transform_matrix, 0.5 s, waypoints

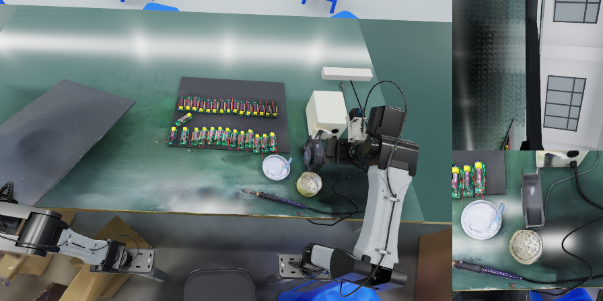R 273 -354 316, 49 -1 -87, -1 -100 0, 92. L 190 664 167, 98 11 -17, 16 6 99, 4. Camera -111 -15 981, 49 0 -87, 3 -100 2
right matrix: 0.874 -0.012 0.486 0.273 -0.010 -1.000 -0.007 -0.354 0.486 0.002 -0.874 0.316; gripper: 0.092
left matrix: -0.118 0.160 0.980 0.190 0.992 0.059 0.110 0.664 -0.040 0.985 -0.165 0.167; gripper: 0.004

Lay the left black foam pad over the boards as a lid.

right matrix: 0.873 -0.012 0.487 0.273 -0.010 -1.000 -0.007 -0.354 0.487 0.002 -0.873 0.316
left matrix: -0.098 0.142 0.985 0.191 0.995 0.043 0.092 0.662 -0.029 0.989 -0.145 0.171; gripper: 0.000
